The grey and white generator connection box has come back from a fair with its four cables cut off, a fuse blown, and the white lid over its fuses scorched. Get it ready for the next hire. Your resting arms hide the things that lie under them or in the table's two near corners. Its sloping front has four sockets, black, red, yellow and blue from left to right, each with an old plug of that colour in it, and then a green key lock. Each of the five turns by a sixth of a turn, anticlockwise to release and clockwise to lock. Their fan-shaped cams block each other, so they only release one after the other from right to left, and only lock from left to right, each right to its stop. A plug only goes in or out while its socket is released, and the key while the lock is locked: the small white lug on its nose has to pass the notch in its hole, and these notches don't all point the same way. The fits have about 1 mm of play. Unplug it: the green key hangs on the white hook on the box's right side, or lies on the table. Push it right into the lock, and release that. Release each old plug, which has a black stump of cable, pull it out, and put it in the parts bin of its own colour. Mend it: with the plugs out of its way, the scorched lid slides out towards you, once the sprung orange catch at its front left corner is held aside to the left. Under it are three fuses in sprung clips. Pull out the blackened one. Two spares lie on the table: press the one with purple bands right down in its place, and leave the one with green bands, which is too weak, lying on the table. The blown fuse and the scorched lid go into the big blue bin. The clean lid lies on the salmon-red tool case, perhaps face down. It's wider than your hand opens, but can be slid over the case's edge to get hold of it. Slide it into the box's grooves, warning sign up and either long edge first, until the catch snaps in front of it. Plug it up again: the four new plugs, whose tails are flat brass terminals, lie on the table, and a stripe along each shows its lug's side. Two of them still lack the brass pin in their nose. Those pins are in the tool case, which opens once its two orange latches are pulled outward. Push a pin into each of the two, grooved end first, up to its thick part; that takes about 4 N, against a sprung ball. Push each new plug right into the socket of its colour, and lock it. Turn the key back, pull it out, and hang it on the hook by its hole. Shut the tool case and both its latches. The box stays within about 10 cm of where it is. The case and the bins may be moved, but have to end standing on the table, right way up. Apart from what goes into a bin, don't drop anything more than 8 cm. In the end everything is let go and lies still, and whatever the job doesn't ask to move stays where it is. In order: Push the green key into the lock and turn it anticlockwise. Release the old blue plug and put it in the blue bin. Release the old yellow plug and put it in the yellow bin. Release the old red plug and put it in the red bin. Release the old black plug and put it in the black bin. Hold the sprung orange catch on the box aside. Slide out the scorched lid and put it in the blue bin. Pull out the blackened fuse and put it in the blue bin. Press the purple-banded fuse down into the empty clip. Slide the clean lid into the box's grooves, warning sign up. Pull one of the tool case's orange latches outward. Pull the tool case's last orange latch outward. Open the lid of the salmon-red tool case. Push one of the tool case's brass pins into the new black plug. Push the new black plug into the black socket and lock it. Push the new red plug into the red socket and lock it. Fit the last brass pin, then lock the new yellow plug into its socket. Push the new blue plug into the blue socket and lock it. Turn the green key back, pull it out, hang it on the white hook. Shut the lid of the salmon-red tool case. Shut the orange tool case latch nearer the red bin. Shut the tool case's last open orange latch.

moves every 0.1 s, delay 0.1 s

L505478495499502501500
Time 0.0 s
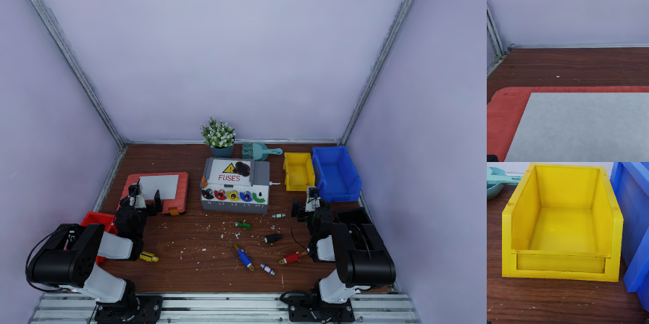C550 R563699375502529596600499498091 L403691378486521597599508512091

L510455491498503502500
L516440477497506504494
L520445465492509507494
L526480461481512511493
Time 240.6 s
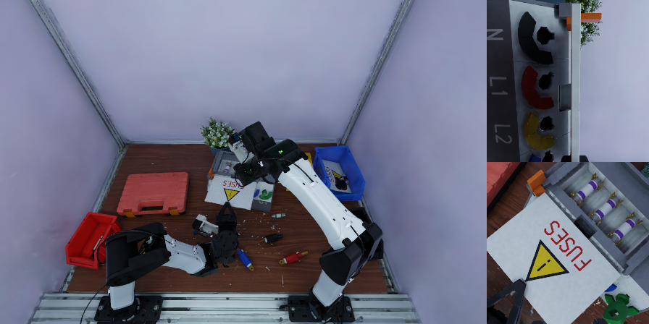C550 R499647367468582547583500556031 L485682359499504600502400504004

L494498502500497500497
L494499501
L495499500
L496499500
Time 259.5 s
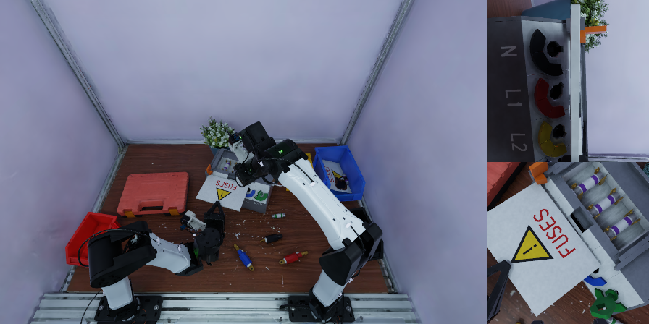C550 R499647367468582547583500556031 L476683361507507600508401507004

L499495494502497495497
L499495495502497495497
L498495497501498495497
L500505500
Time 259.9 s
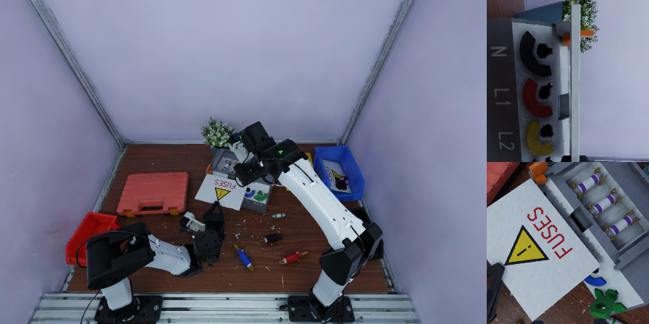C550 R499647367468582547583500556031 L475679360503503600502400503004

L503515501496502504497
L504517501496503505497
L504516501496503505497
L504515501497502505497
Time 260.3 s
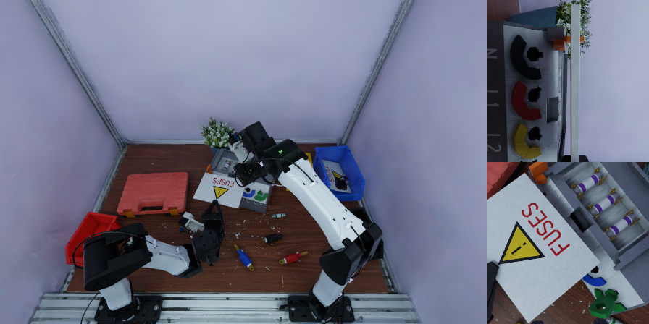C550 R499647367468582547583500556031 L475678359502503600500400503004

L504513500497502504497
L503509500498502503497
L502502500
hold
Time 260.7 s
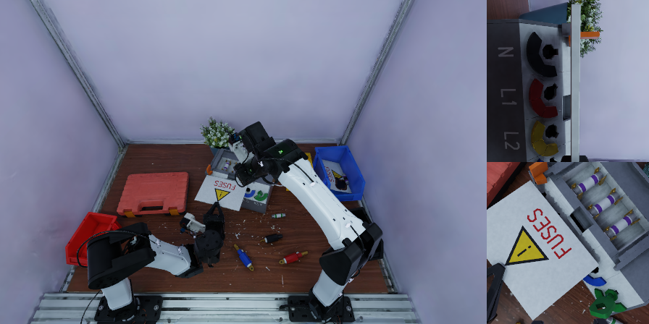C550 R499647367468582547583500556031 L475682359504506600504400506004

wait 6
L501498502
L502498503501501499497
L504498504501502498497
L506497504502503498497
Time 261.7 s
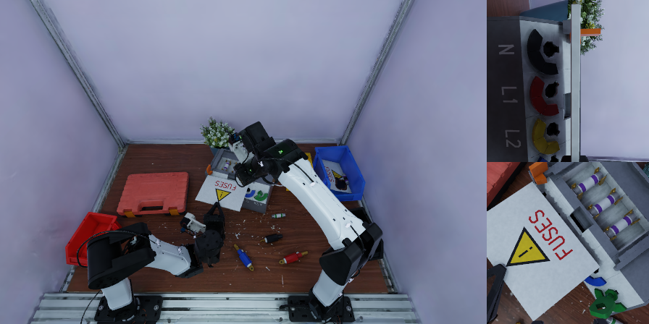C550 R499647367468582547583500556031 L476682359505506600504400506004

L507498505502503498497
L507498506502503498497
L505497506502503499497
L503497504
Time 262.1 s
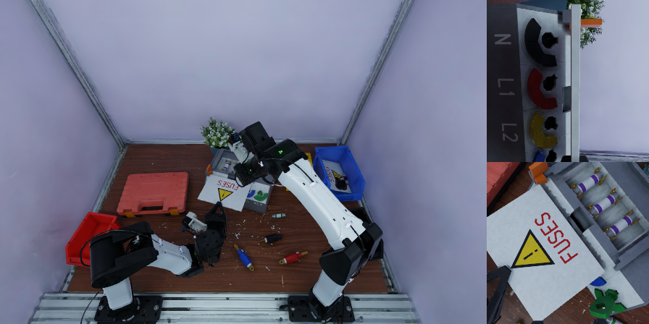C550 R499647367468582547583500556031 L478682360508505600502400505004

L502497503
L501498502
L500499502
L500499502
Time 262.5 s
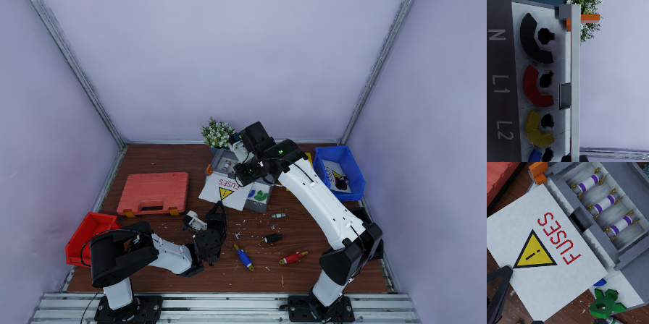C550 R499647367468582547583500556031 L478682360510504599502400504004

L500500502
hold
hold
hold
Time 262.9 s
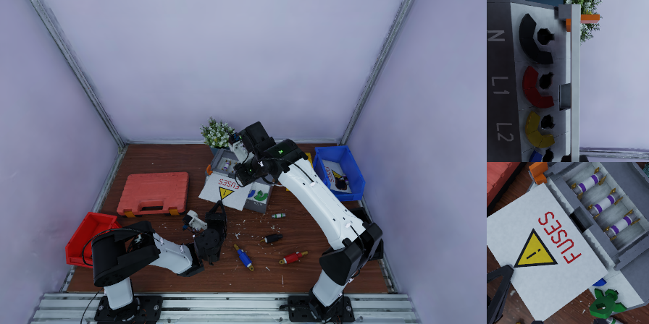C550 R499647367468582547583500556031 L478682361510504599502400504004

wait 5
L498500502499498500497
L497500503
L496500504499497500497
L495502504
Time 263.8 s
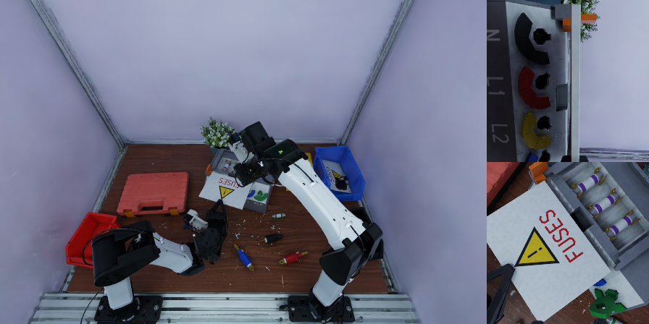C550 R499647367468582547583500556031 L478681362509503600502400503004

L495502503499497500497
L495503504499497500497
L494503503499497500497
L494503503499497501497
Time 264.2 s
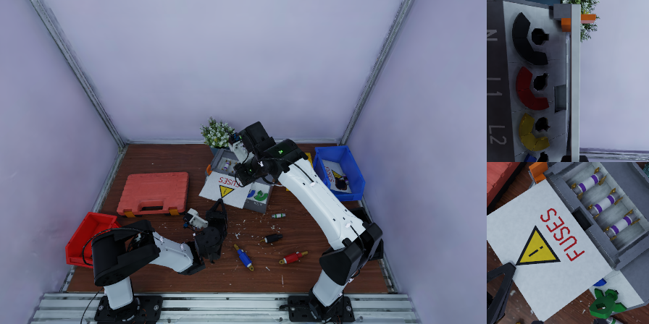C550 R499647367468582547583500556031 L479681362509503600501400503004

L494503503499497501497
L494503502499497501497
L494504502499496501497
L494504501499497501497
L494503501499497501497
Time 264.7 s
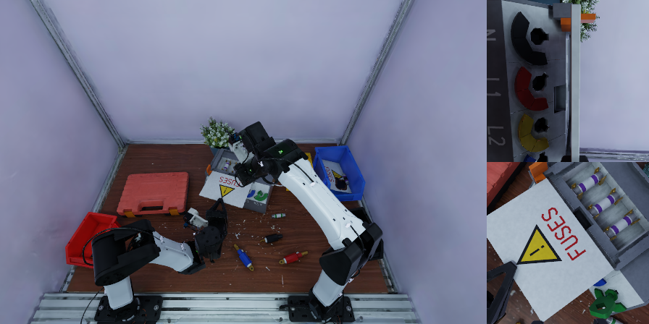C550 R499647367468582547583500556031 L479681363509503600501400503004

L494503500499497500497
L495503500499497500497
L495502500
L495501500
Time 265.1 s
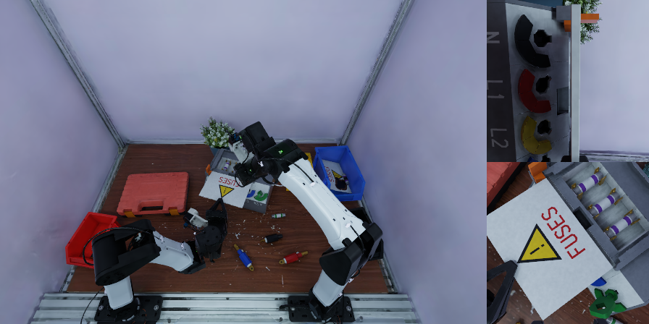C550 R499647367468582547583500556031 L478681363508504600502400504004

L496500500
L497500500
L497499500
L498499500
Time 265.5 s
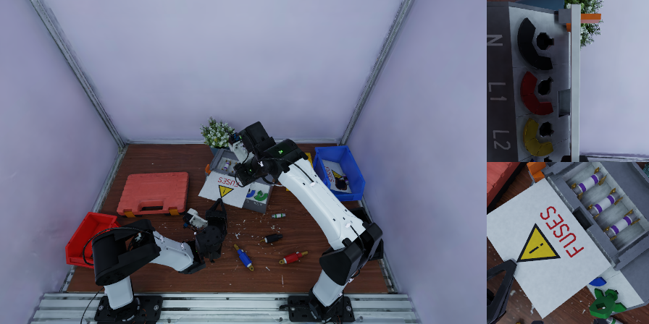C550 R499647367468582547583500556031 L478682363507504600502400504004

L498499500
L498499500
hold
hold
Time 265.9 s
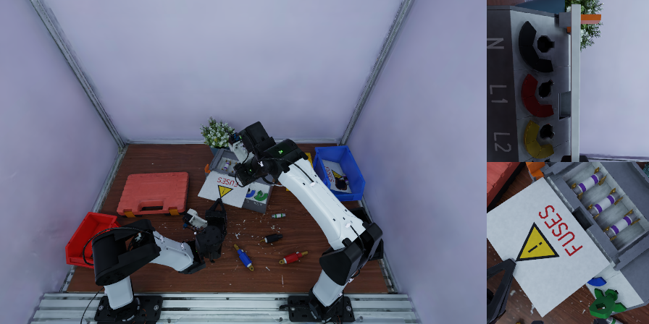C550 R499647367468582547583500556031 L478682363507505600502400504004

hold
L500499501
L501499502
L501499504
L502499505
L502499506
L503498507
L503500507
L503501506
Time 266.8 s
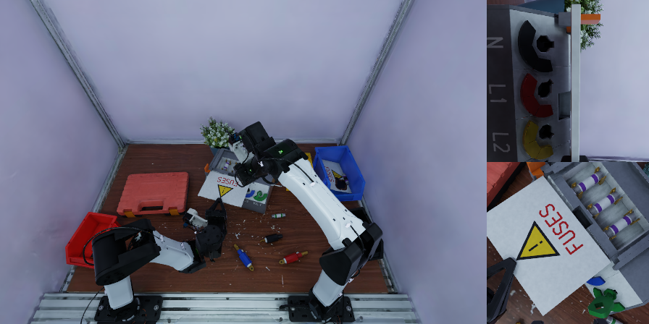C550 R499647367468582547583500556031 L477681364506505600502400504004

L504503505
L504504504
L504504505
L505503507501502500497
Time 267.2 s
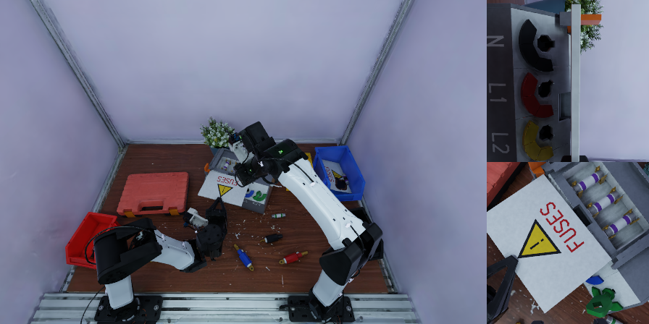C550 R499647367468582547583500556031 L477682364505504600502400504004

L506502508
L506502508
L507502506500503501497
L507501504500504501497
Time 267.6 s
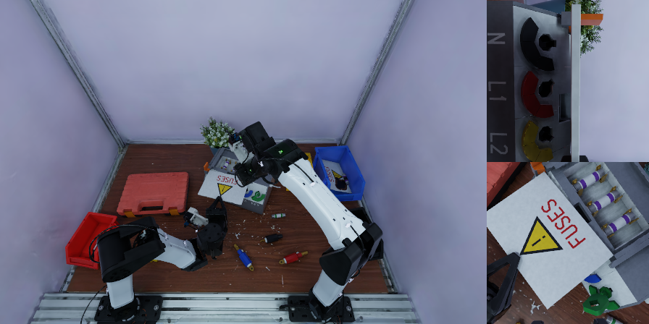C550 R499647367468582547583500556031 L477682366504504600501400504004

L507501504500504501497
L507502504500504501497
L507502503500504501497
L507501503500504501497
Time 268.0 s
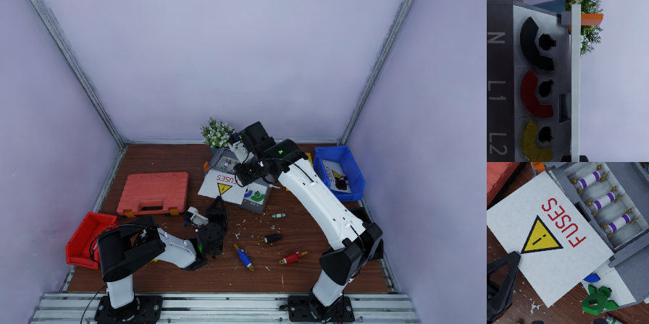C550 R499647367468582547583500556031 L477682366504504600500400504004

L507501501500504501497
L507501501500504501497
L507501500500504501497
L507501500499503501497
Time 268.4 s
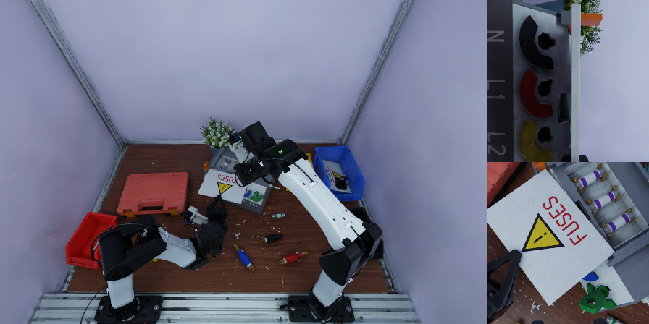C550 R499647367468582547583500556031 L477682367504503600501400503004

L507501500499503501497
L506501499499503501497
L506502499499503500497
L503502498
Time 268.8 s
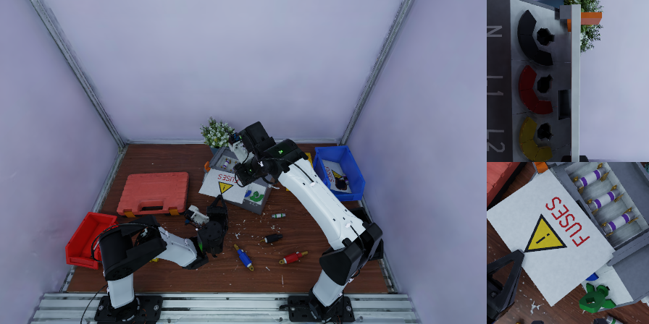C550 R499647367468582547583500556031 L478682367505503600502400503004

L503502497
L503502497
L500500493
L498499489
L496499490
L493498488500499500497
L492497486
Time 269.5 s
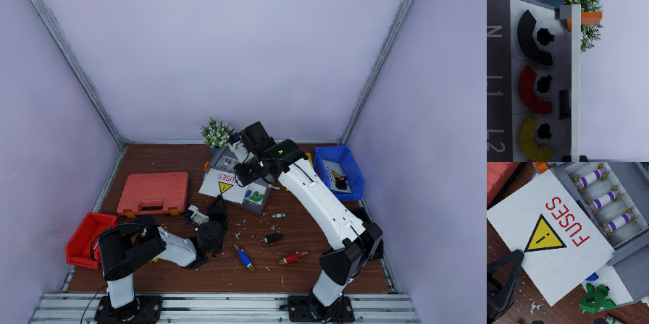C550 R499647367468582547583500556031 L478682367506504600501400504004

L491497485
L490496484500498499497
L489494486
L489493486501497499497
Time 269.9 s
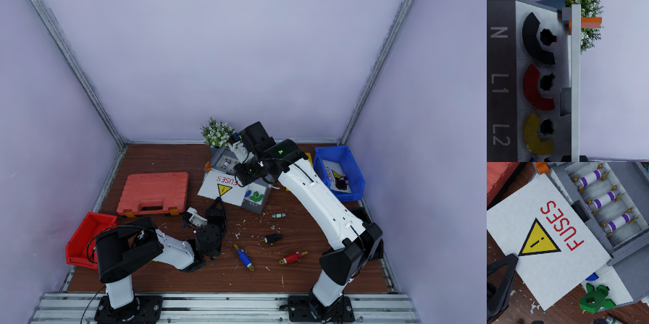C550 R499647367468582547583500556031 L477682364506504600501400504004

L489493489501496499497
L490492492501496498497
L490490494502496498497
L490490495502496498497
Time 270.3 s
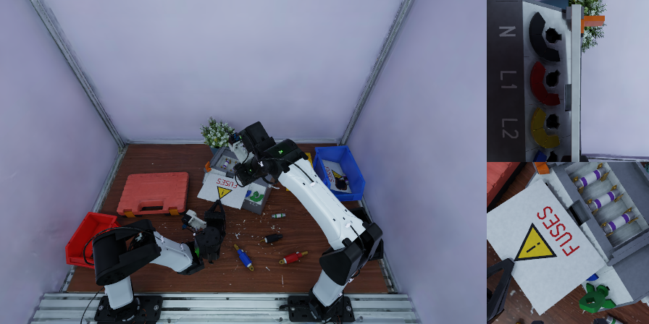C550 R499647367468582547583500556031 L477683362507505600503400505004

L490490495502496497497
L490490495502496497497
L491490496502496497497
L493492498502496497497
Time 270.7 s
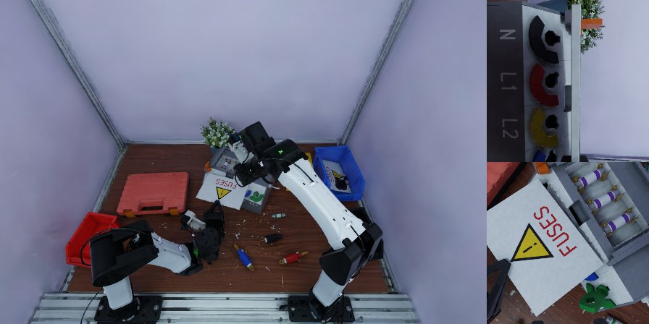C550 R499647367468582547583500556031 L475682362506505600502400505004

L496496499502498498497
L498498500
hold
hold
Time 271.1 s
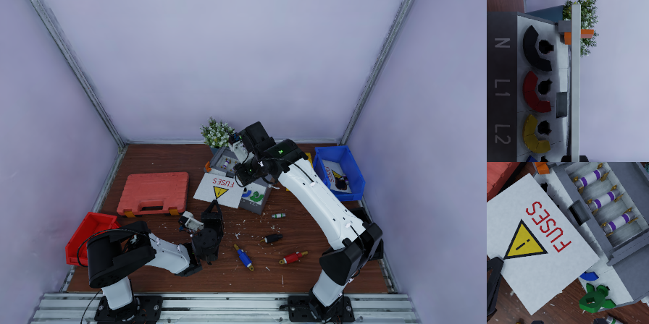C550 R499647367468582547583500556031 L474681361503503600500400503004

hold
L501502501
L501502501
L501503500
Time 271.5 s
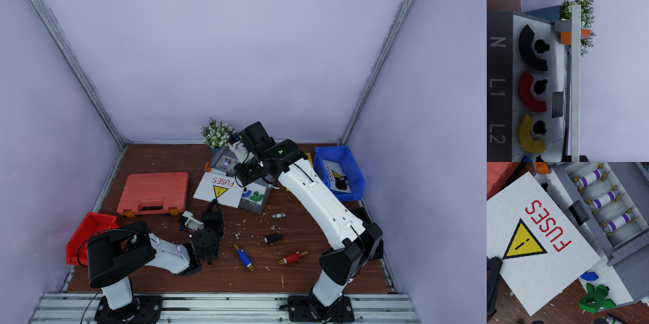C550 R499647367468582547583500556031 L474680361503502600499400502004

L501503500
L501503500
L501503500
L501503500
L501503500
L500502500
hold
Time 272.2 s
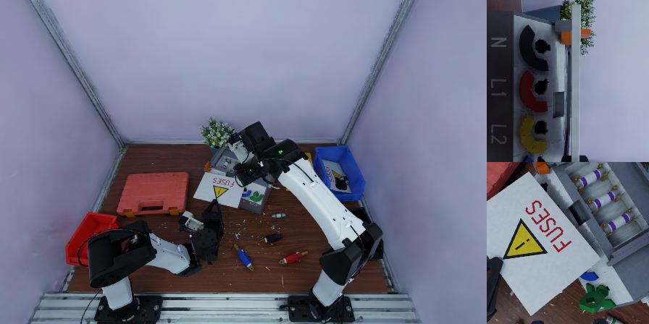C550 R499647367468582547583500556031 L474680361503503600500400503004

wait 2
L499501503499502501497
L498502505499505501497
L499502506499508501497
L498500507499510501497
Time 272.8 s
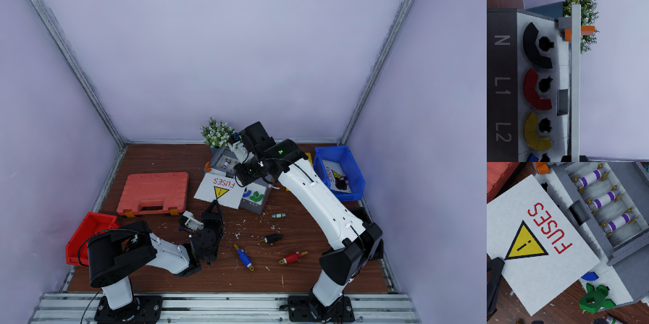C550 R499647367468582547583500556031 L474682361506504600501400504004

L500496507500511500497
L501492506501511499497
L503488504502509497497
L504488502502506497497
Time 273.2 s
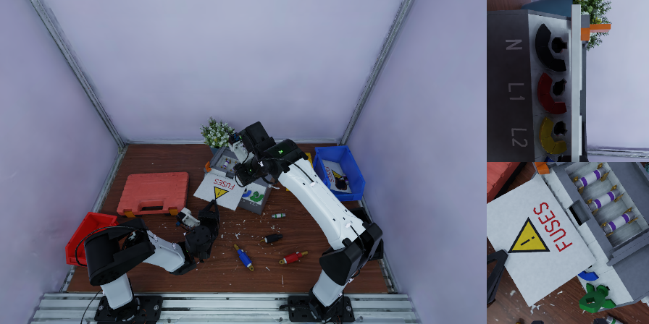C550 R499647367468582547583500556031 L472685364514507599505400506004

L504488500502504497497
L503488500502502497497
L501488500502501497497
L500488501502501497497
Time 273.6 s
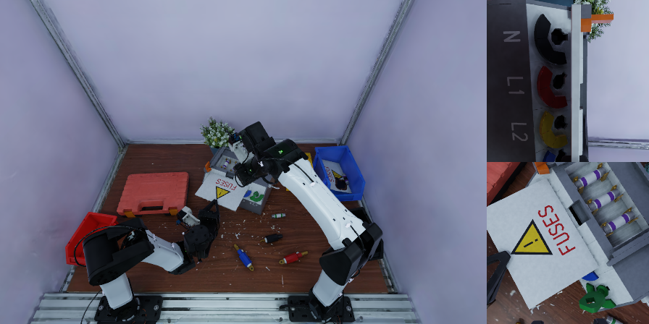C550 R499647367468582547583500556031 L474685364518507598505400506004

L500489501502500497497
L499493501
L499497501
L499498501
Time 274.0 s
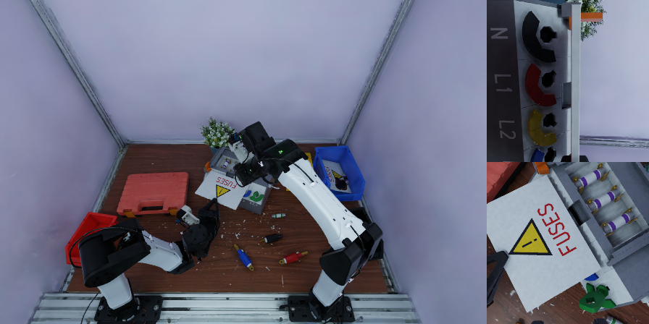C550 R499647367468582547583500556031 L474682364519505598503400505004

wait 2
L499498501
L498498503
L498498503501498500497
L498498504
L499498504
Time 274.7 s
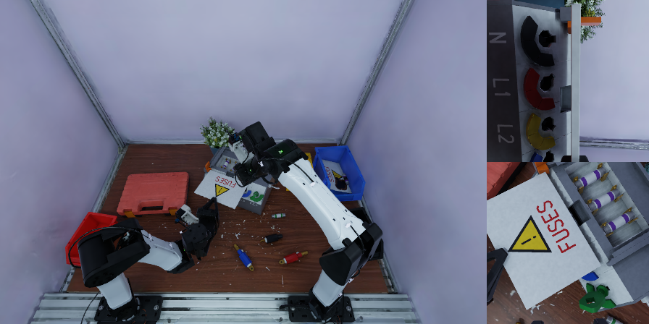C550 R499647367468582547583500556031 L473682364518505598503400505004

L498498505501498499497
L498498506
L497498507501497499497
L498498506501497499497
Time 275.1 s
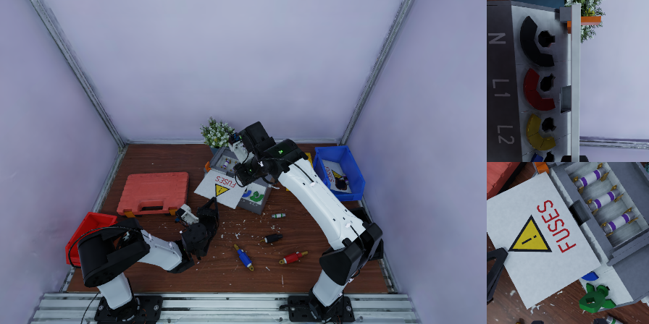C550 R499647367468582547583500556031 L473682365519505598503400505004

L498498506501497499497
L498499505500497499497
L497499505500497499497
L497500505500497499497
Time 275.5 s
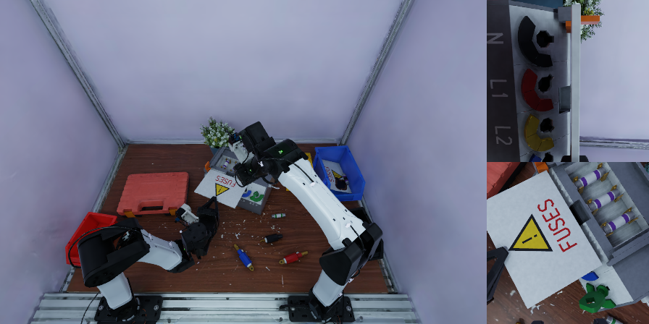C550 R499647367468582547583500556031 L473681365519505598503400504004

L497501504500497500497
L497502503
L497503502
L497503501
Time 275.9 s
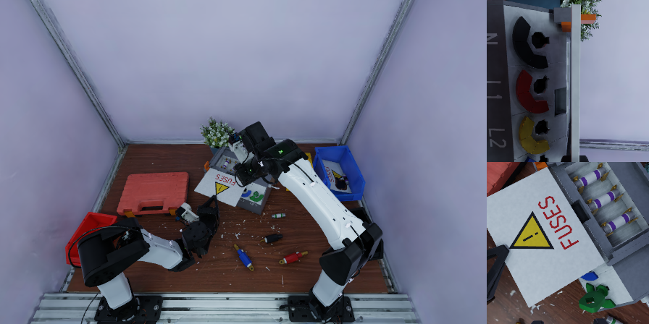C550 R499647367468582547583500556031 L473680366518504598502400504004

L497503501
L497504500
L497503500
L497503500
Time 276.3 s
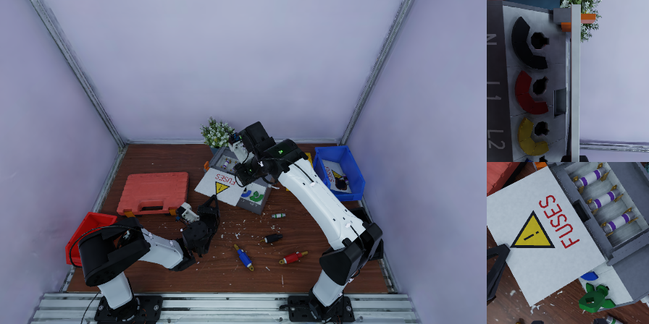C550 R499647367468582547583500556031 L473680366517504598502400504004

L497503500
L497503500
L497503500
L498502499
L498501499
L498501499
L498501499
L499501499
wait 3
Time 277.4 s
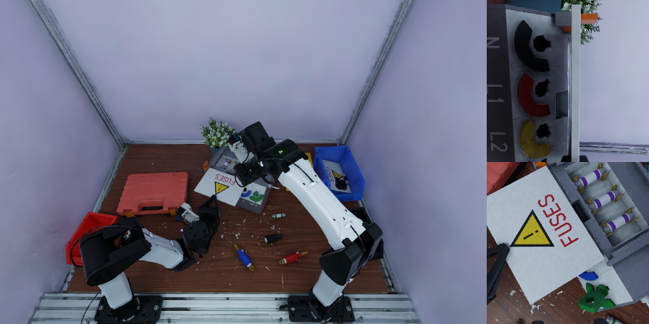C550 R499647367468582547583500556031 L473681366516504599502400504004

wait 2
L500501501
L501502503
L502502504
L503502506501500500497
L503503506
L504502506
L504499506
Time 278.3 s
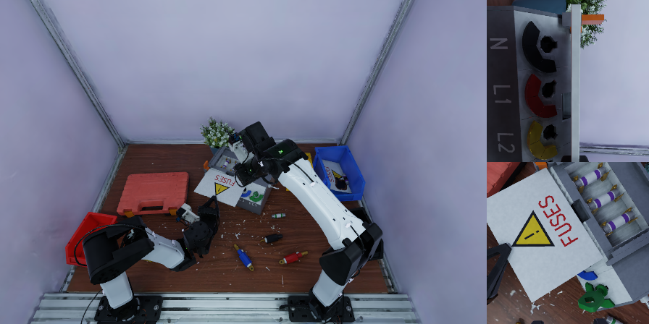C550 R499647367468582547583500556031 L473683366516505599503400505004

L504499506
L505499508
L505498509
L506498510
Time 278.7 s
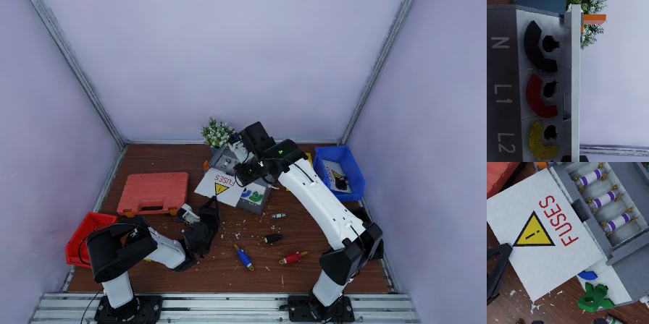C550 R499647367468582547583500556031 L473683367515504599502400504004

L506498511
L506499510
L506499509
L505500507500502502497
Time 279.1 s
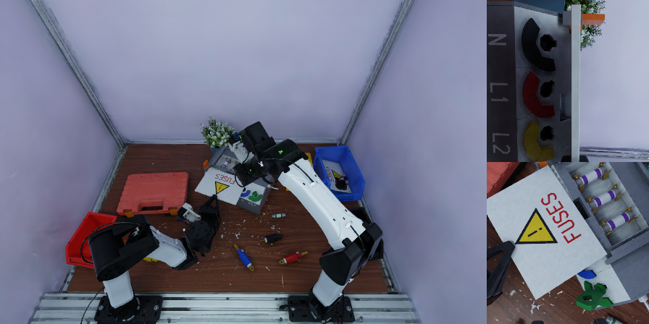C550 R499647367468582547583500556031 L473683368514503599500400503004

L505500506500502503497
L505500505500502503497
L505500505500502503497
L504501504500503502497
